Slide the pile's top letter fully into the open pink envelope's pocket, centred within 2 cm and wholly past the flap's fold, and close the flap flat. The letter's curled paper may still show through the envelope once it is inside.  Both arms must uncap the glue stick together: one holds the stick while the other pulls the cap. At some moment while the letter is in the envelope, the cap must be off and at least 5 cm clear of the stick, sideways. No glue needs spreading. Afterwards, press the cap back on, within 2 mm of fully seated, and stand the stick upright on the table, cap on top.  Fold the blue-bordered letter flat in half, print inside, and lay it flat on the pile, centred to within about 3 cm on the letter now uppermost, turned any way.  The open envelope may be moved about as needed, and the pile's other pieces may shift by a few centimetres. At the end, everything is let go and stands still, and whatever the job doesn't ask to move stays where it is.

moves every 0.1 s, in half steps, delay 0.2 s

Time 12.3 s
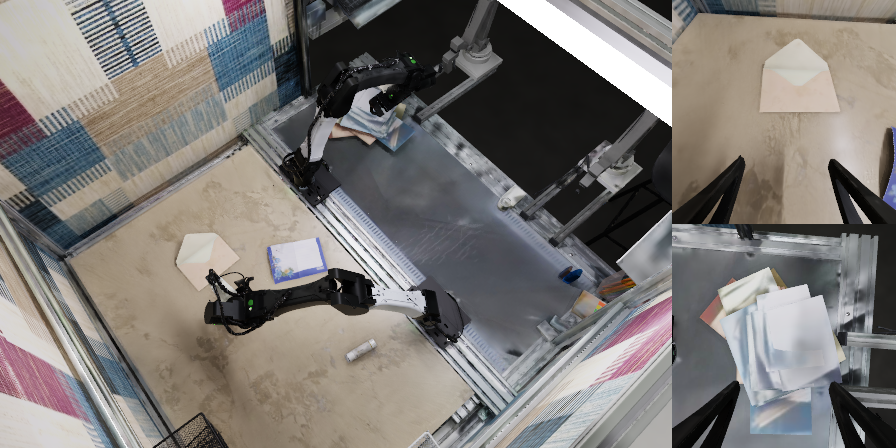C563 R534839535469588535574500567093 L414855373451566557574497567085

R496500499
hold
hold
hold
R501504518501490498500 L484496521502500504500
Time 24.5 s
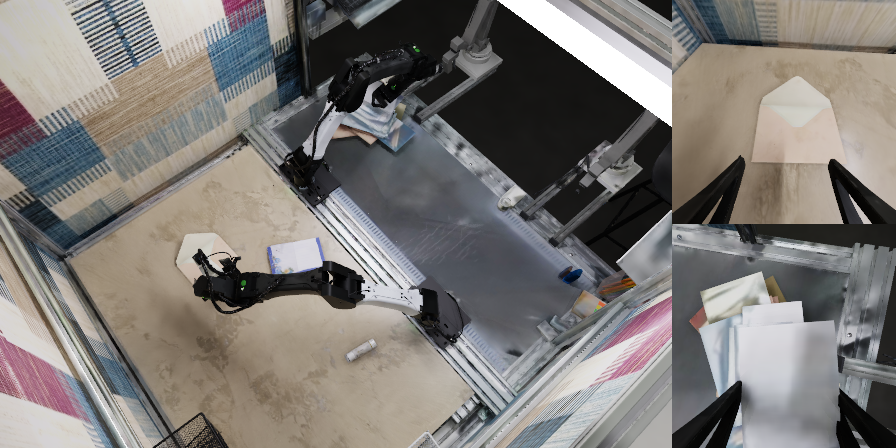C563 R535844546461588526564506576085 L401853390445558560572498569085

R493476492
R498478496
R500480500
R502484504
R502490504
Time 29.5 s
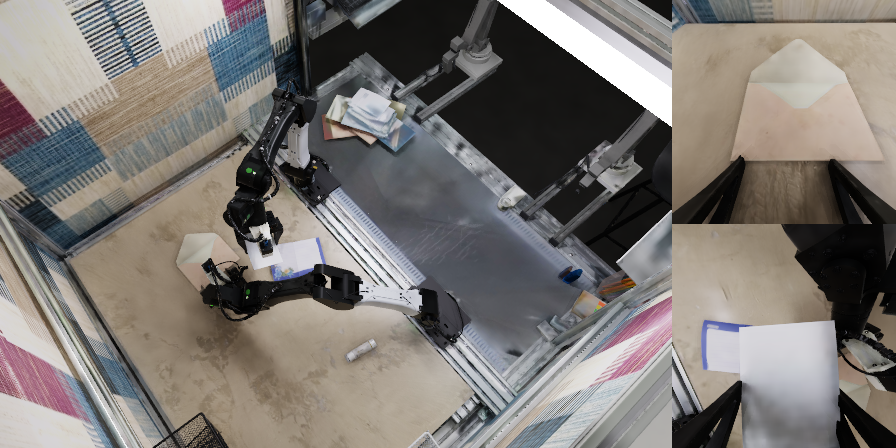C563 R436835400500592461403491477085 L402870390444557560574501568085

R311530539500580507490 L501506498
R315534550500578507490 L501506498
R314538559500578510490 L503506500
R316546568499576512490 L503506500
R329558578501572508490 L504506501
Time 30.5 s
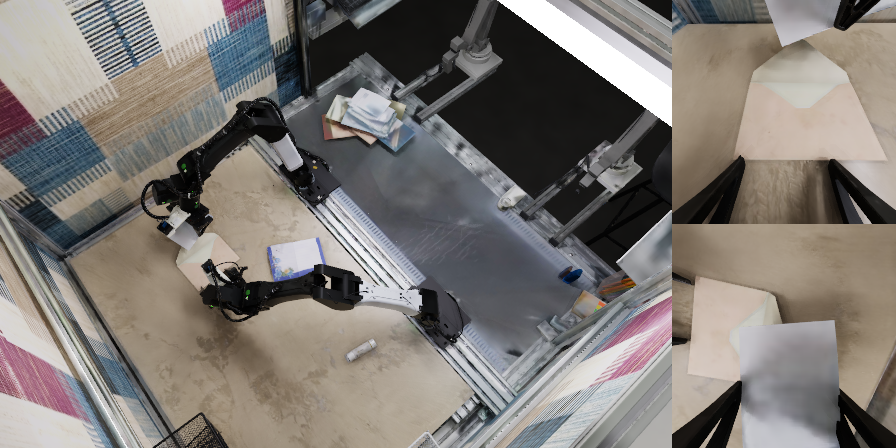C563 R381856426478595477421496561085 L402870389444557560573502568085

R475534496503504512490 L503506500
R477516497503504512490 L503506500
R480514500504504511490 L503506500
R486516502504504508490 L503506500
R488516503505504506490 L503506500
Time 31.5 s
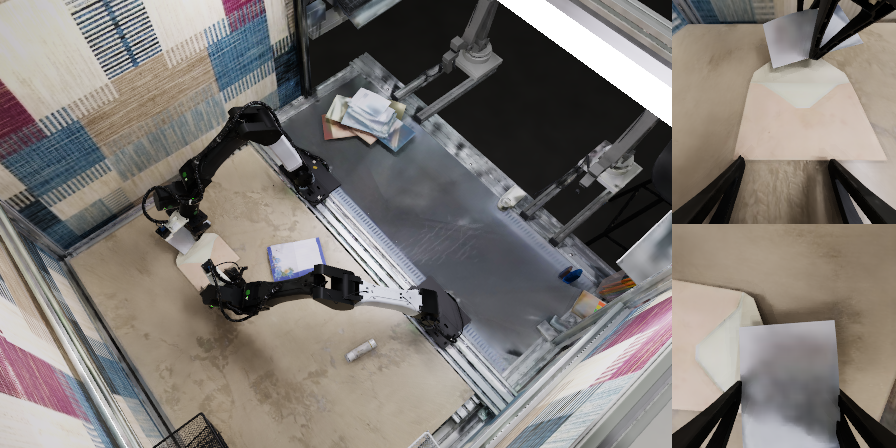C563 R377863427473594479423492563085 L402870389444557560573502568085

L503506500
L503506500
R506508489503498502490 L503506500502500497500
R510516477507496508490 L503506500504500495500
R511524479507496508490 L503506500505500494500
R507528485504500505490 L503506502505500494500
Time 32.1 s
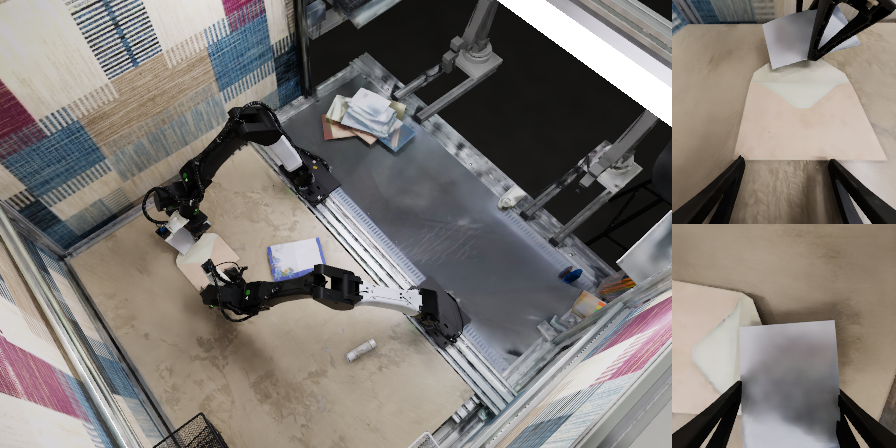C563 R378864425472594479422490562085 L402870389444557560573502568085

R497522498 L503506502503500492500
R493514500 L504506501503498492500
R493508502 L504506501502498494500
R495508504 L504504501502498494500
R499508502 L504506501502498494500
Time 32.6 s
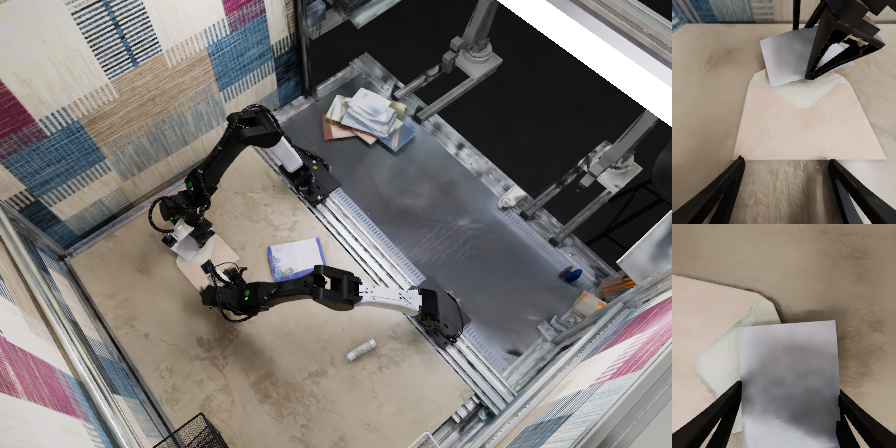C563 R380867422470593479421488561085 L402870389444557561574501567085

R503508500 L503506500502498494500
R505508494 L503506500502498494500
R505508486 L503506500502498494500
R505508481 L503504500502498494500
R505506476 L503506500502498494500
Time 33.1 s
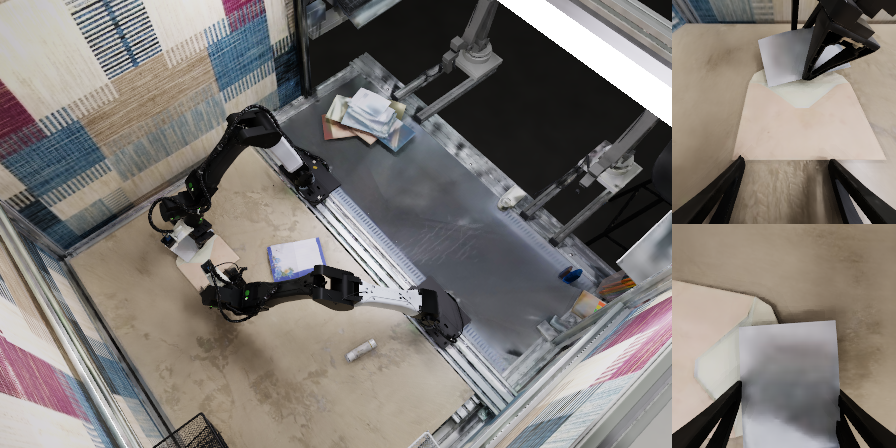C563 R379868421469593480422487562085 L402870389444557561574501567085

R504506475 L503506500502498494500
R501504476 L503506500502498494500
R499500482 L503506500502498494500
R497498485498498499490 L503504500502498494500
R497496490489498504490 L504506501502498494500
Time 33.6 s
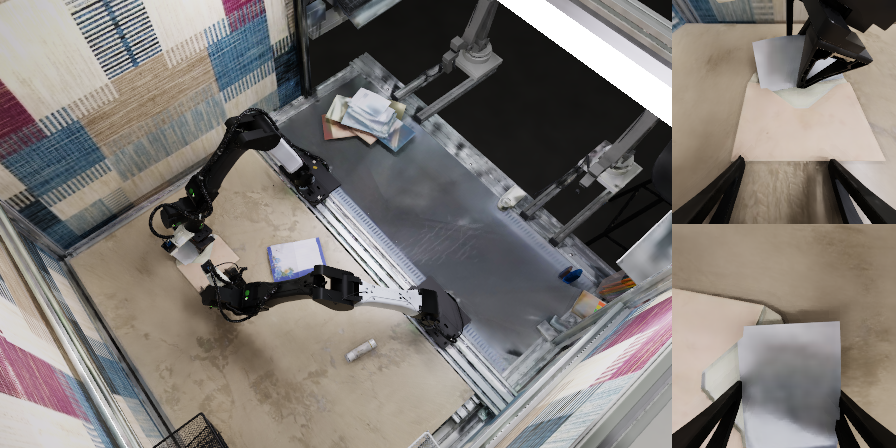C563 R380869417469593480422487562085 L402870389444557561574501567085

R499496494480496510490 L503504500502498494500
R502496494475498513490 L503506500502498494500
R506494492472498514490 L503506500502498494500
R511494489478504509490 L504506501502498494500
R517494485485510503490 L503506500502498494500
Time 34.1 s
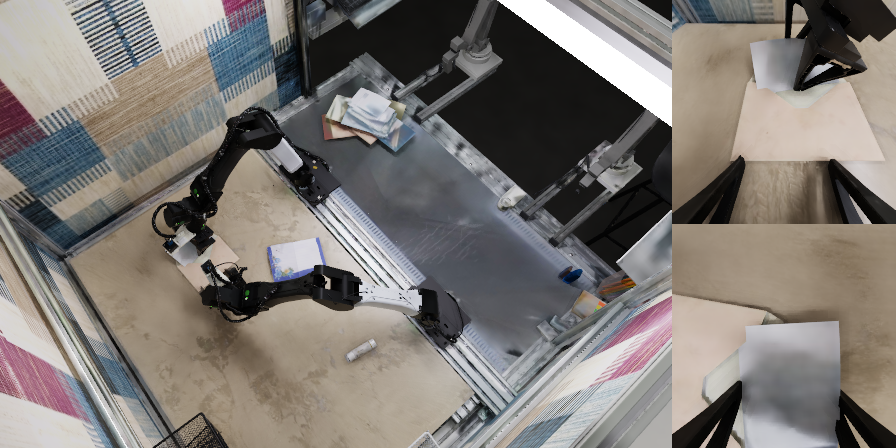C563 R380869417462589473423486563085 L402870389444557561574501567085

R519496485488518499490 L503506500502498494500
R525498484491522495490 L503506500502498494500
R529500482490524490490 L503506500502498494500
R531502483490526487490 L503504500502498494500
R522500494494520488490 L503506500502498494500
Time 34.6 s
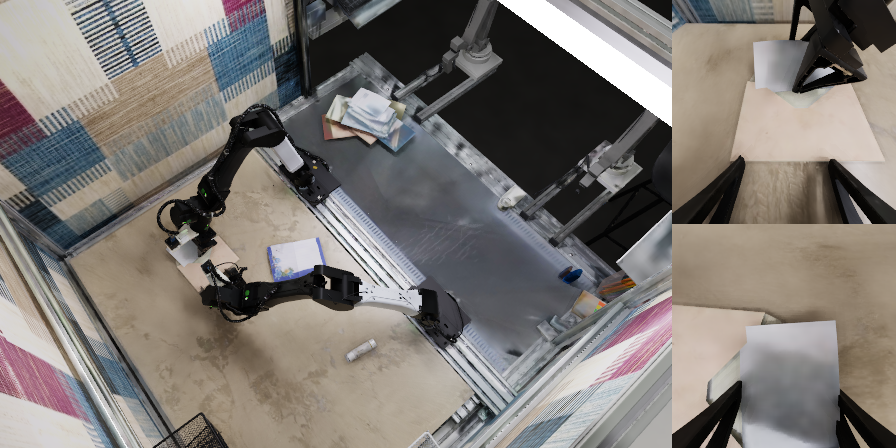C563 R381869415458586472430489571085 L402870389444557561574501567085

R512498501496514492490 L504506501502498494500
R506496505498508496490 L504506501502498494500
R505496504 L503506500502498494500
R505496504 L503506500502498494500
R505494504 L503506500502498494500
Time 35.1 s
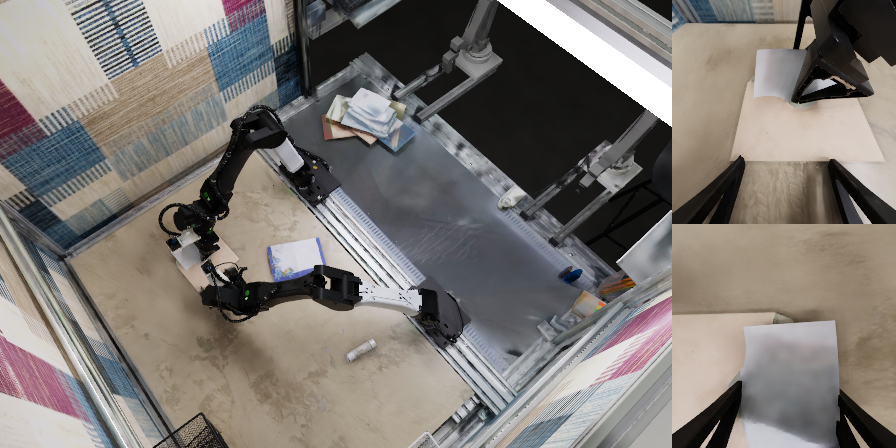C563 R384870414460587472436495577085 L402870389444557561574501567085

R505494504 L503504500502498494500
R503494502 L503506500502498494500
R503494502 L503504500502498494500
R503494502 L504504501502498494500
R502496501 L503506500502498494500
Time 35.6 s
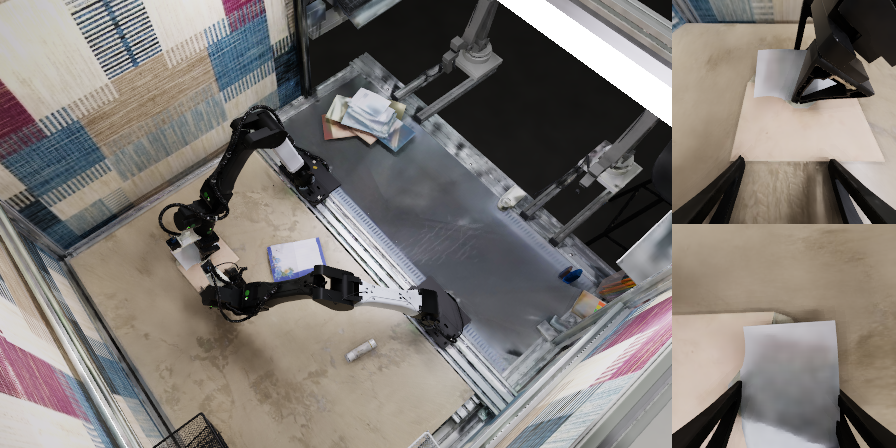C563 R384870414460588473437495577085 L402870389444557561574501567085

R499496502 L503506500502498494500
R498496499 L503504500502498494500
R498496499 L504506501502498494500
R497496498 L504506501502498494500
R497496498 L503506500502498494500
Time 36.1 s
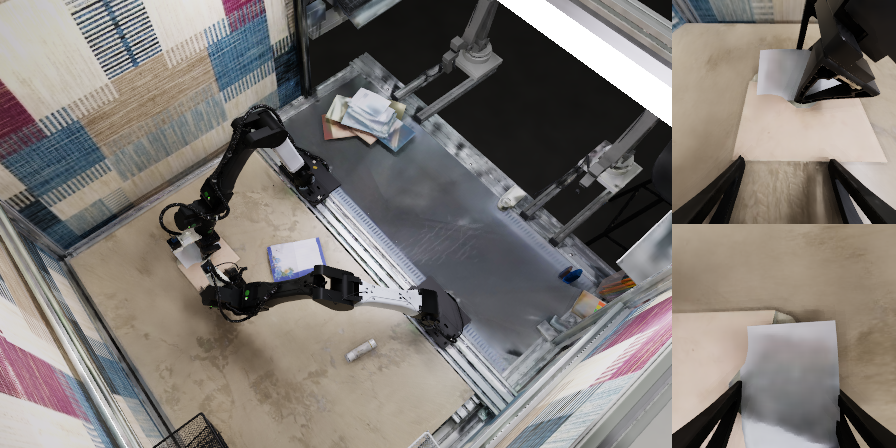C563 R385870414461588473437495577085 L402870389444557561574500567085

R497496498 L503506500502498494500
R497496498 L503504500502498494500
R497496498 L503506500502498494500
R497496498 L503504500
R497496498 L503506500502498494500
R497498498 L503506500502498494500
R497498498 L503506500502498494500
R497498498 L504506501502498494500
R497498498 L504506501502498494500
R497498498497500498490 L503506500502498494500
R497500498494500495490 L503506500502498494500
R497500498492500494490 L503506500502498494500
R498500496489498491490 L503506500502498494500
R497502498487500490490 L503504500
R497502498487500490490 L503506500
R497504498490500493490 L503506500
R498506496492500494490 L503504500
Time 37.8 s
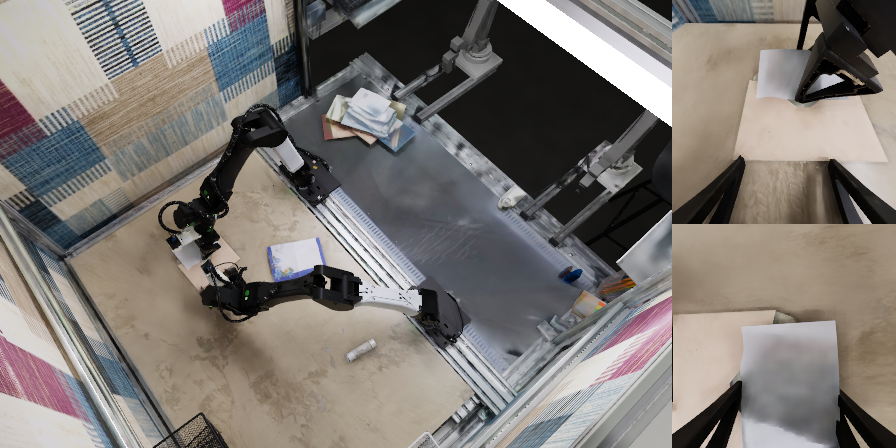C563 R385870415463588470436500577085 L402870389444557561574500567085

R498510496494500495490 L504506501
R497512498495500496490 L504506501
R497516498 L503504500
R498518499 L503504500
R500520500 L503506500502498494500
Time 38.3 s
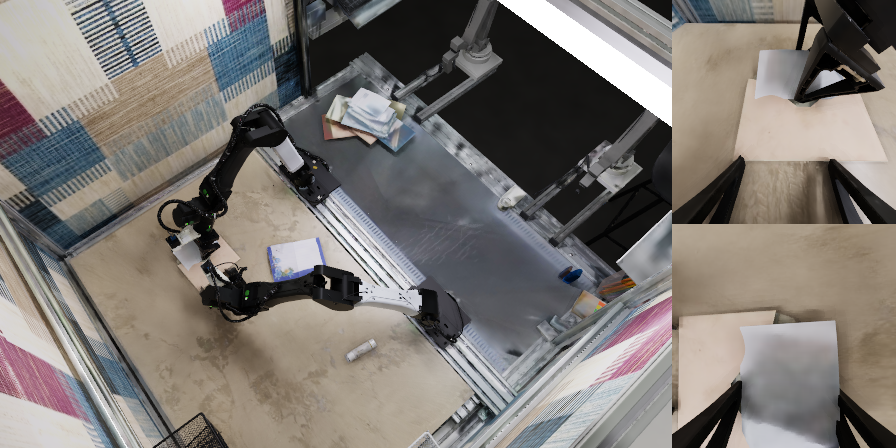C563 R385869414464587468436502577085 L402870389444557561574500567085

R499520502 L504506501
R500522503499500494490 L503506500502498494500
R503522502499500494490 L503504500
R503522502498500493490 L503504500
R503520502499500494490 L504506501
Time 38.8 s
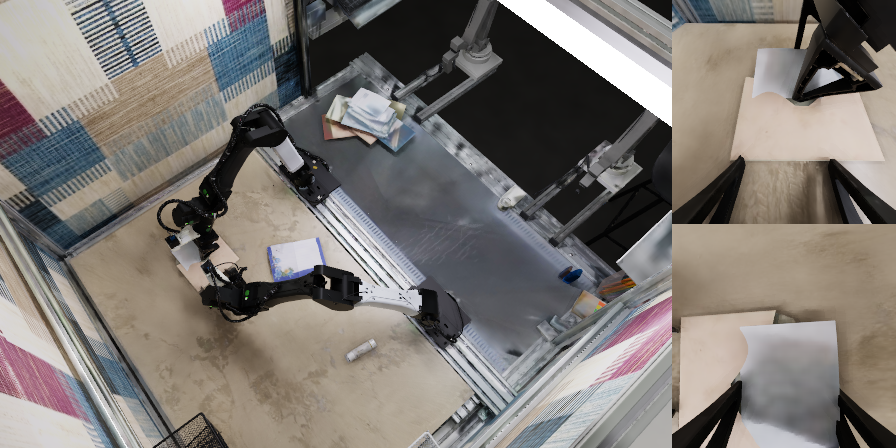C563 R384869414463587467436502577085 L402870389444557561574500567085

R503518502499500494490 L504506501
R500500500500500500490 L503504500
L503506500
L503506500
L503504500
R501498498498496496514 L503504500
R504494498497492490500 L503504500
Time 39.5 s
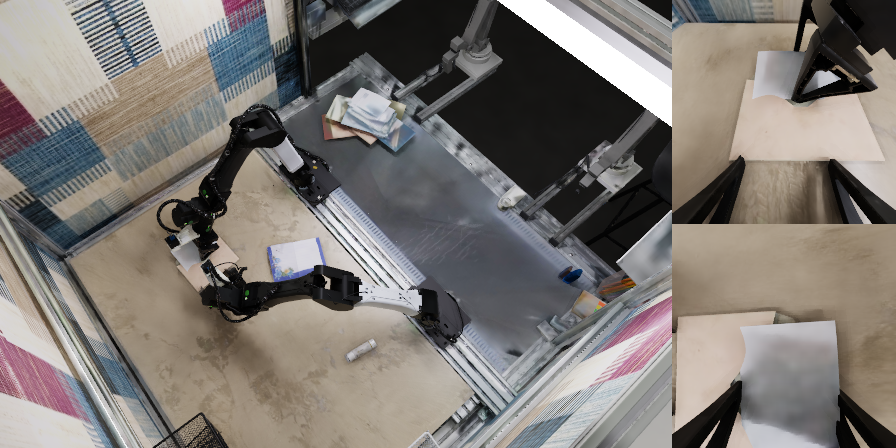C563 R384870414464587466436503577085 L402870389445557561574500567085

R506490495489492484500 L503504500
R510486490483494479496 L503504500
R516486482481494478500 L503504500
R523486477480494480500 L503504500
R529490469485494483500 L503504500
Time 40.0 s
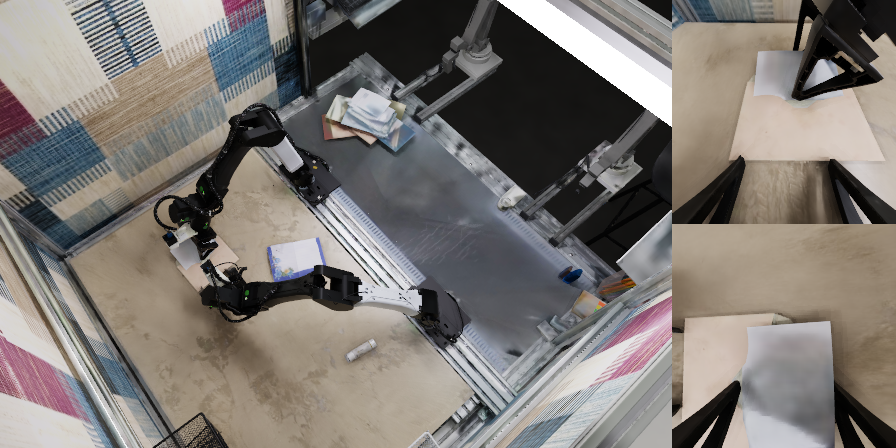C563 R383869414470586460436512576089 L402870389445557561574500567085

R533492467490496487500 L504504501
R535492464494498488500 L503504500
R540494460496496489500 L503504500
R537494468497496490500 L503504500
R530496478497498490500 L503504500
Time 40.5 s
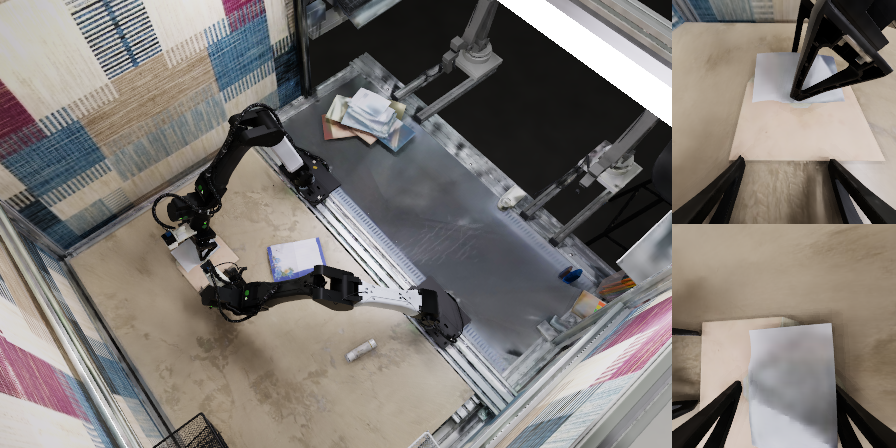C563 R386868410472585456436517575089 L402870389445557561574500567085

R524496488499498492500 L503506500
R522496491499498492500 L503504500
R520496493500498493500 L503504500
R520496493500498493500 L503504500
R519496492500498493500 L503504500
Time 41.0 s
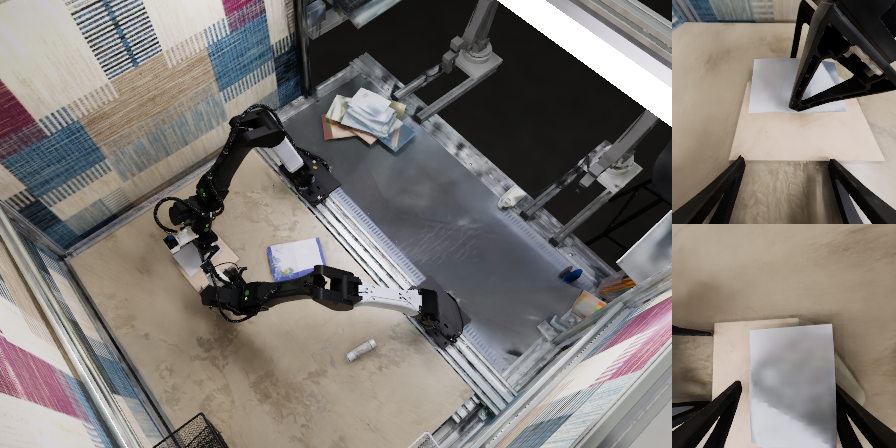C563 R387868409473585456436518575089 L402870389445557561574500567085

R518496493500498493500 L503504500
R515496497 L503504500
R510496500 L503504500
R506498502 L503506500
R500498503 L503504500
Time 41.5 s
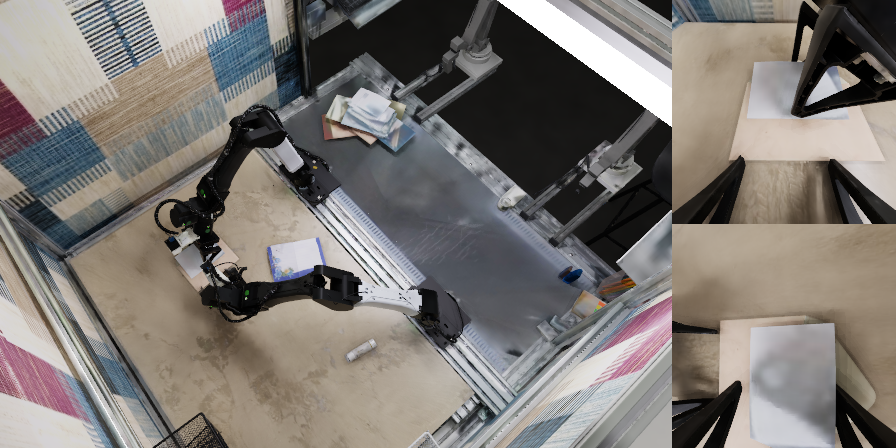C563 R389868408476586455436520574089 L402870389445557561574500567085

R498498503 L503504500
R496498502 L504504501
R496498502 L503504500
R496498502 L503504500
R496498502 L503504500
R496498502 L503504500
R496498502 L503504500
R496498502 L503504500
R496498502 L504504501
R496498502 L503504500
R496498502 L503504500
R494498501 L503504500
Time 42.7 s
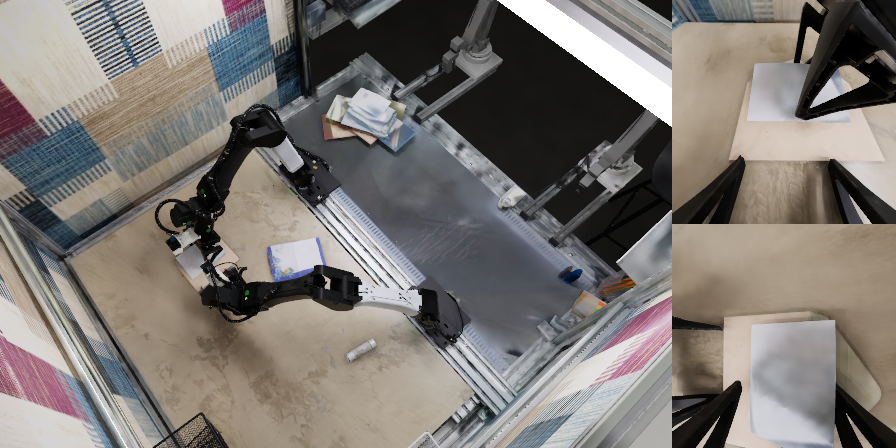C563 R390868408477586455436521574089 L402870389445557561574500567085

R494498501 L503504500
R500504497500500503460 L503504500
R503510492500500503460 L503504500
R505508486499500504476 L504504501
R510508480 L504504501
R510508480 L503504500
R509506482 L503504500
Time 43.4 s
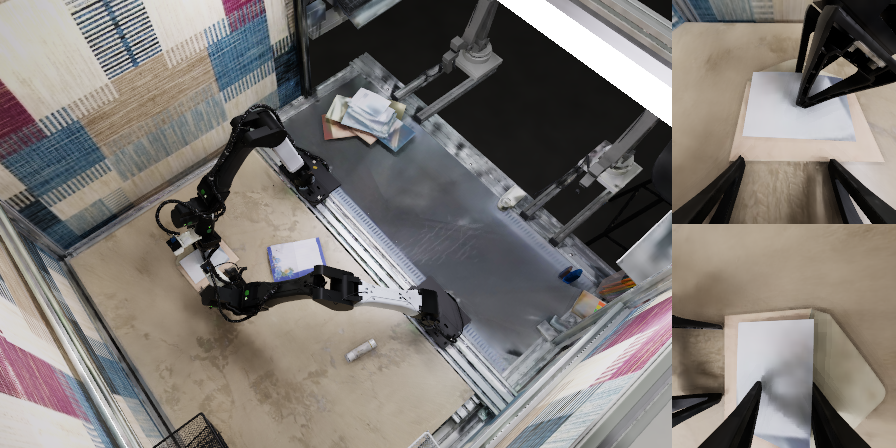C563 R391868407477587456436521574047 L402870389445557561574500567085

R508506486 L503504500
R505506491 L503504500
R501506496 L503504500
R497506500 L503504500
R494502505497500500500 L505488496
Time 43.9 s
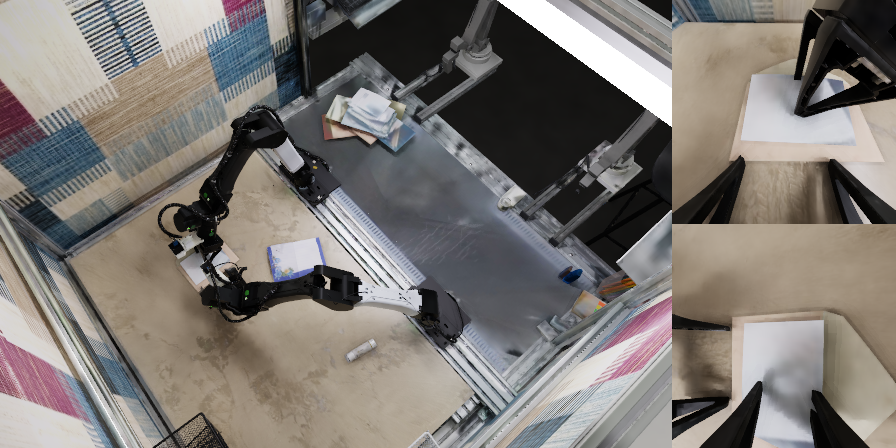C563 R392868405477586455436521574047 L402870389445557561574500567085

R490496510494500498500 L508472496
R487488513494498498500 L508454496
R485482513 L508434499
R486472512 L507422500
R485462506 L504410501
R482448501497496508500 L502404501
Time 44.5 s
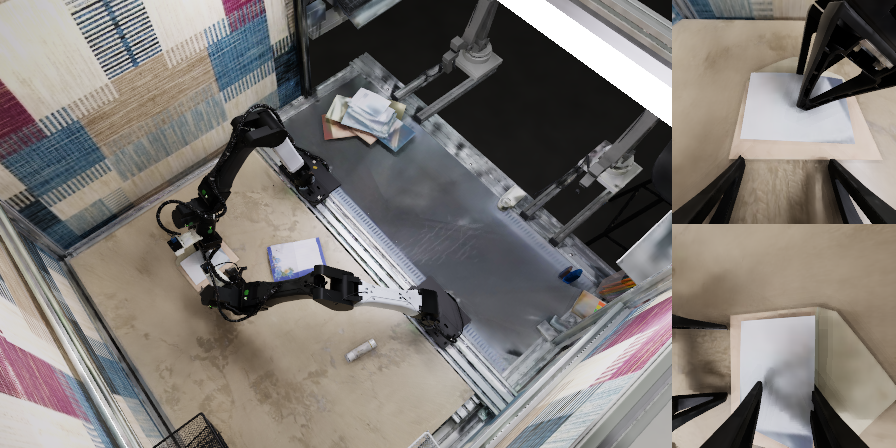C563 R392868408480587455438525575046 L403870389447560560574499567085

R477436497495496509500 L498400503505500506500
R469442504494496511500 L495398504507500510500
R465450513495494509500 L492398504507500513500
R457466530497494508500 L487398513508500516500
R448474541497494508500 L484398521508502516500
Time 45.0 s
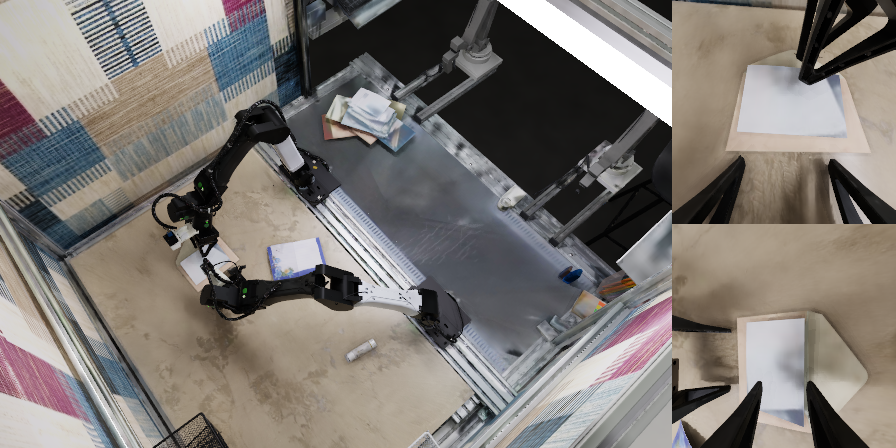C563 R389860411480587455439525575046 L404869389450563559573495568085

R443484545495494509500 L481400531509502517500
R440496545497492508500 L479402537510502520500
R446510537497490508500 L475406546510504523500
R451522528496488505500 L473412555511506526500
R468532516498488503500 L472414549511506526500
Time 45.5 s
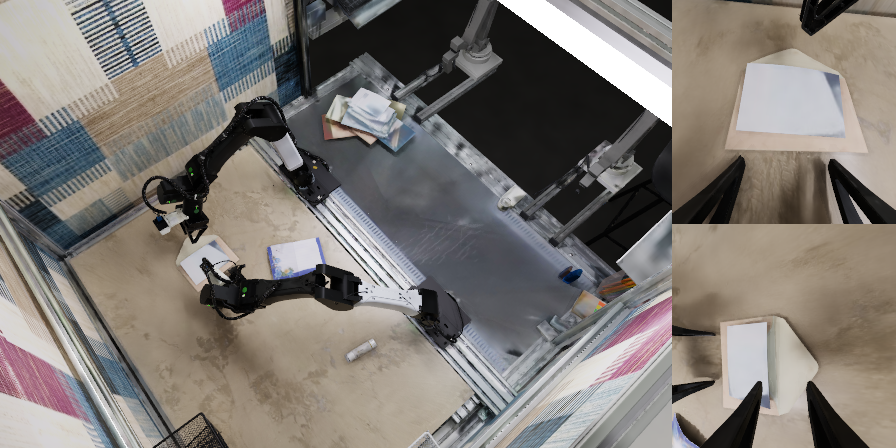C563 R380858421478586455440525576046 L405869391451564559573494568085

R474530505496490505500 L470416540512504527500
R479518494497490508500 L466418527511504526500
R480510493495492509500 L469420521512502524500
R480508493497492508500 L470420520510502523500
R482510494497494508500 L473420519510502523500
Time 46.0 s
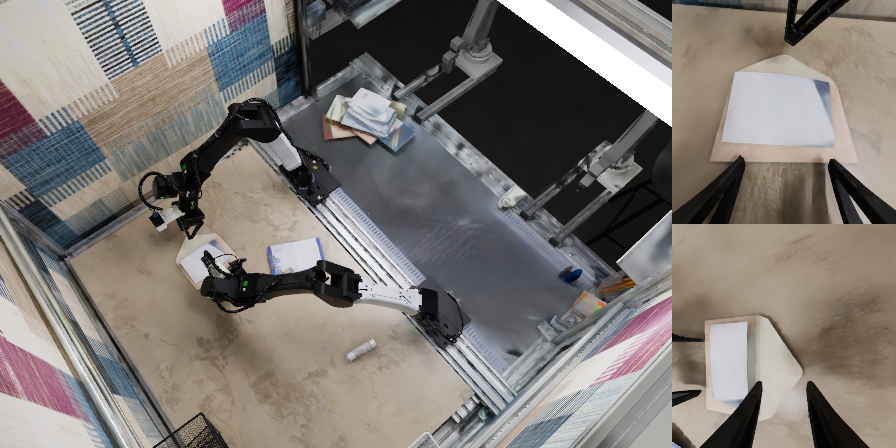C563 R378862424480587454439525575046 L404869394451563560574495567085

R484510495498494506500 L474420518510502523500
R484510495498494506500 L473420519510502523500
R485508496498496506500 L475422519509504522500
R488502496498498506500 L479428517508504519500
R491496495 L487442513506504515500
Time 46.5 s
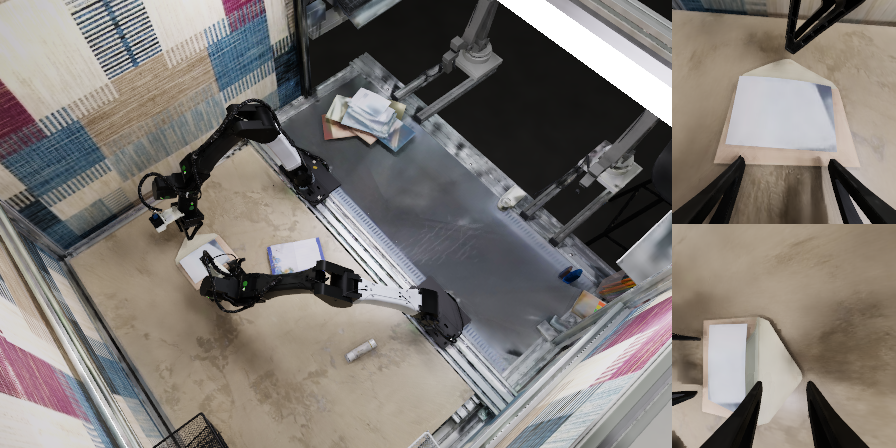C563 R377863423479586453437525574046 L402865395448560561574497567085

R497498498 L497462508505504509500
L500472503504502505500
L501476498
L502482497
L502490497
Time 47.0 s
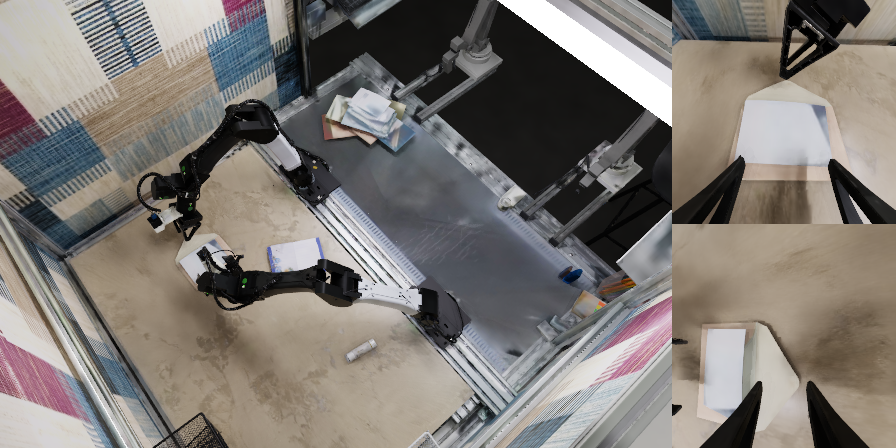C563 R375863423477585452436524573046 L400860397446555563575499566085

L504502495
L505512496
L504516495
L502510497
L500506497
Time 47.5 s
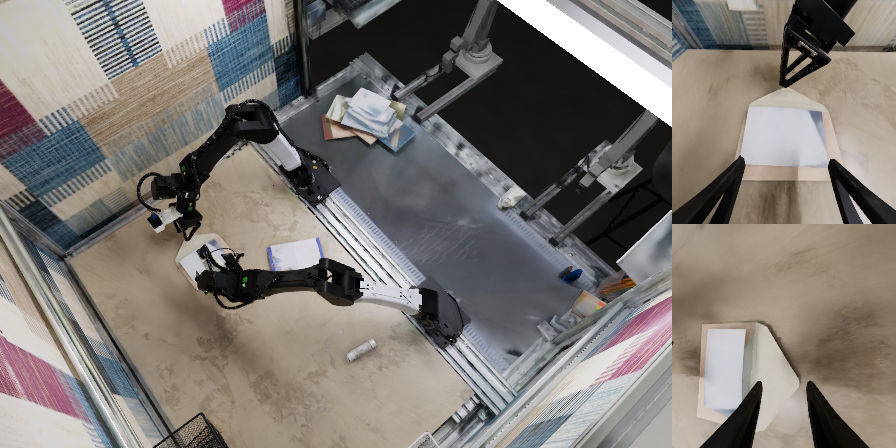C563 R375863423477585452436524573046 L401859397446555564575499566085

L500504497
L500504497
L500506497
L500504497
L500504497
L500504497
R512498484 L501512476497500498500
R526498467 L500520454494498495500
R540498448503500502500 L502538451494500495500
R547492433505500506500 L501552450494500495500
R536486437504504511500 L500558467
R522482449502508514500 L503566490498504496500
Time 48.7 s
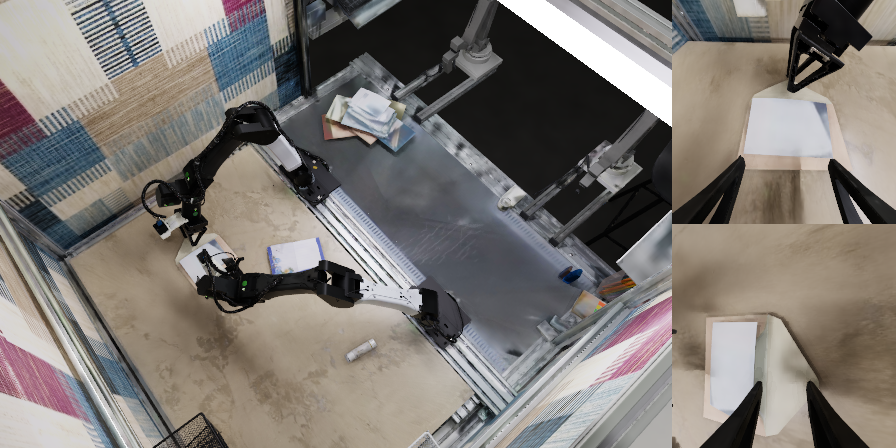C563 R384866416483587454435525572046 L401860391445556562574500567085

R501494473500510513500 L506574502499504494500
R487504490499510512500 L507578508499504494500
R478506499499508512500 L507576508499504494500
R478510499500506510500 L507570508499504494500
R481508498501506508500 L507560508499504494500
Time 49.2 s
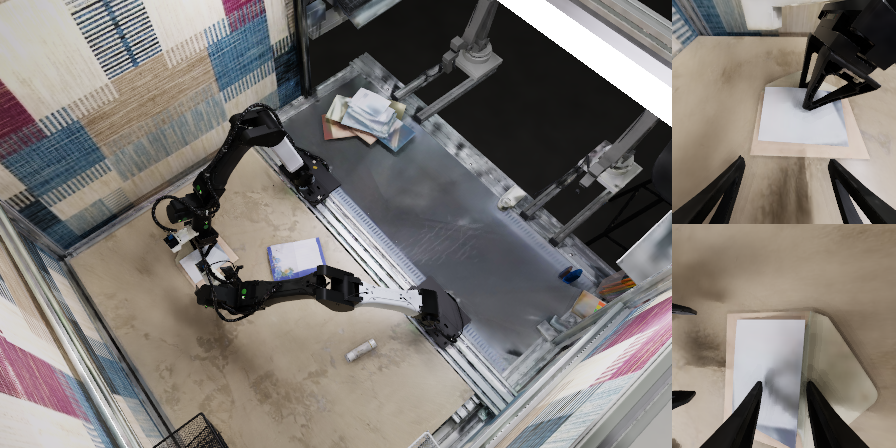C563 R389868410480587454435523572046 L400864388444557560574500568085

R484510498502504507500 L507556508499504494500
R487510500502504504500 L507556508499504494500
R489510501 L507556508499504494500
R490508503 L507556508499504494500
R492508501 L507556508499504494500
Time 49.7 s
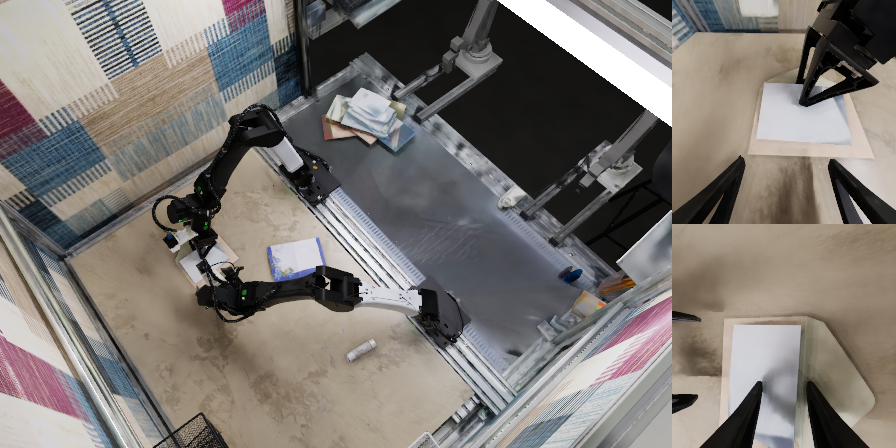C563 R387868410478586454435522573046 L400865388444557560574501568085

R492508501 L507548508499504494500
R493508502 L505530506
R493504502 L504512505
R496500502 L505510504
L505510504
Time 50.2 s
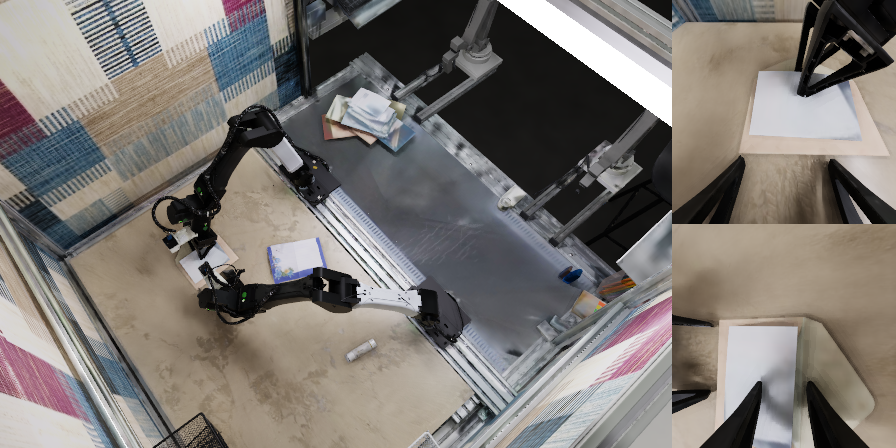C563 R387869410477586455436521574046 L400870388445557561575500566085

L505510504
L505510504
L505510504
L503510502
L503510502
L503510502
L504510501
L504510501
R504498495 L504508501
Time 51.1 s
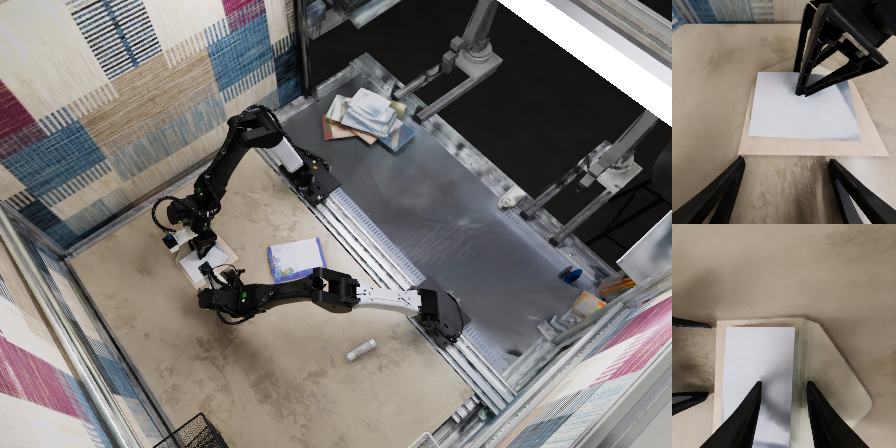C563 R386869410476586455436521574046 L400870388446557562575500566085

R506498489497498498500 L504510501
R512498484 L504508501
R517498478494498495500 L504508501
R521498473494498495500 L504508501
R524498473492498494500 L504508501
R522498474494498495500 L504508501
R524498475494498495500 L504508501
R521498479495498496500 L504508501
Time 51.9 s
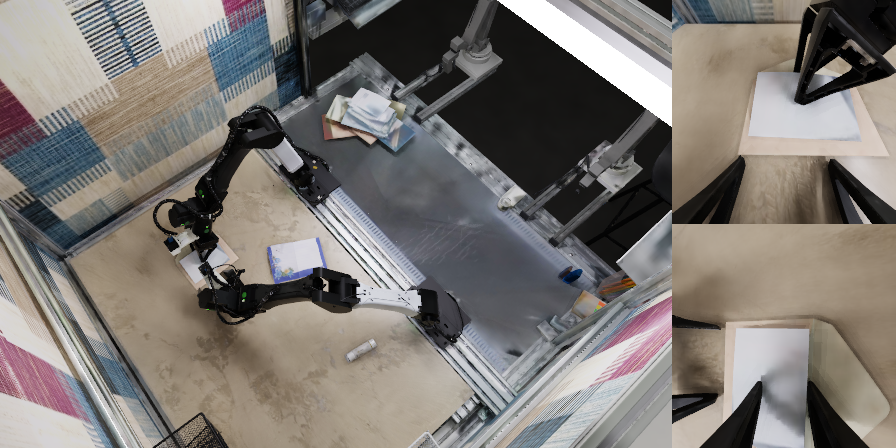C563 R389869407478586454436523574046 L400870388446557562575500566085

R519498482 L504508501
R513498487 L504508501
R510498490 L504508501
R508498493 L504508501
R506498495 L504508501
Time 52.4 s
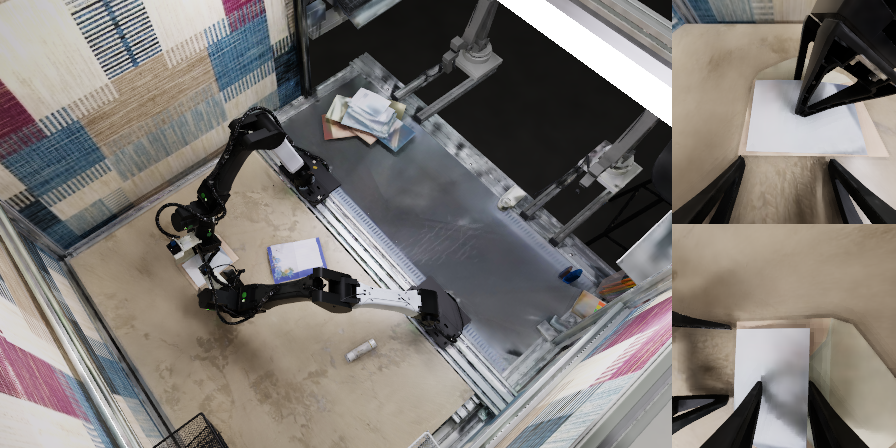C563 R391869404479586453437525573046 L400870388446557562575500566085

R506498495 L504508501
R506498495 L504508501
R506498495 L504508501
R506498495 L504508501
R507498498 L504508501
R506498499 L504508501
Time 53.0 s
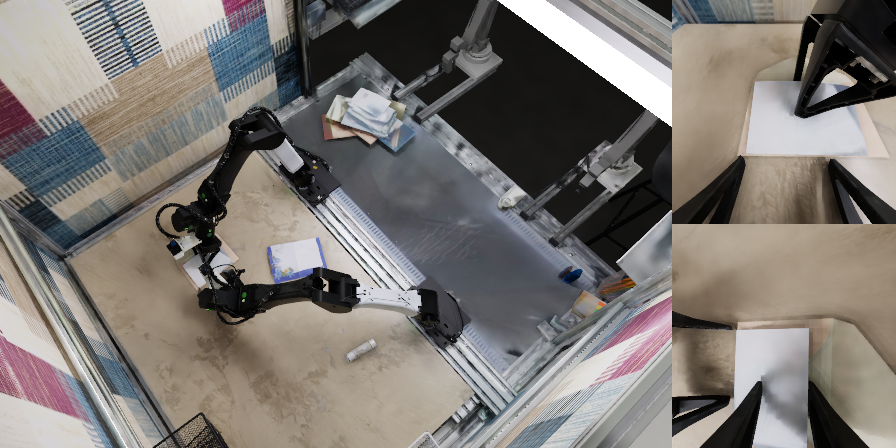C563 R391869404479585452436525573046 L400870388446557562575500566085

R503498500 L504508501
R504498501 L504508501
R503498500 L504508501
R503498500 L504508501
L504508501
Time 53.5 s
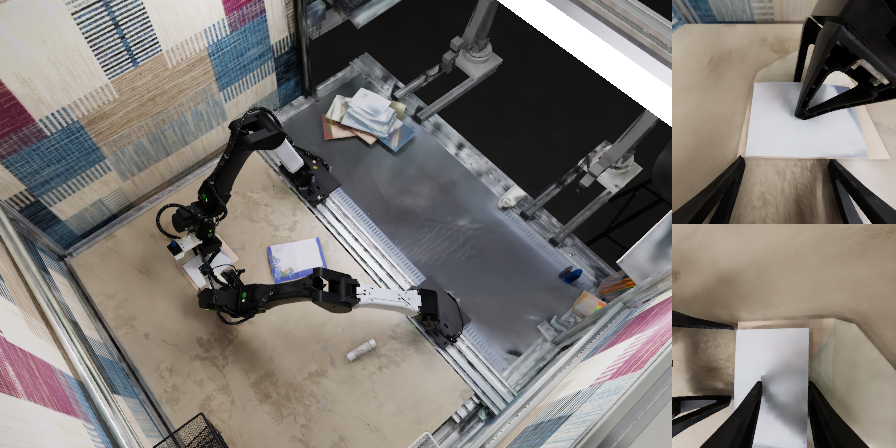C563 R391869403479585452436525573046 L400870388446557562575500566085

L504508501
L504508501
L504508501
L504508501
L504508501
R503498500 L504508501
R504496498 L504508501
R505496496 L504508501
R504498495 L504508501
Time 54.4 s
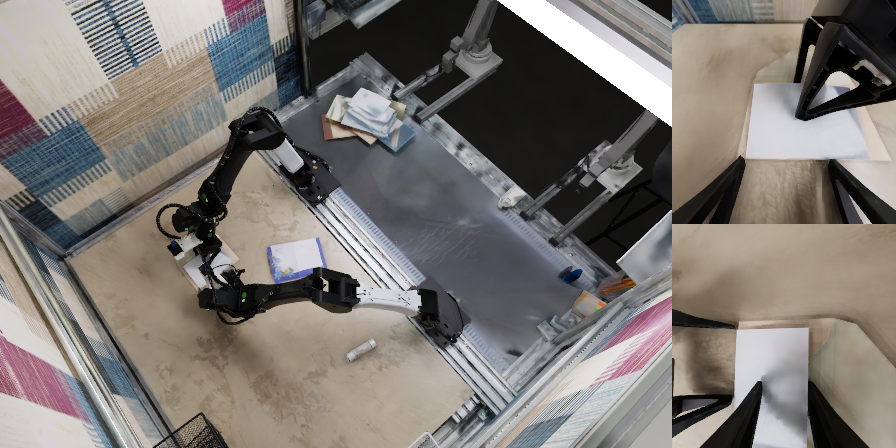C563 R392869403480585452436526572046 L400870388446557562575500566085

R501498496 L504508501
R501498496 L504508501
R502498497 L504508501
R502498497 L504508501
R502498497 L504508501
R501498496 L504508501
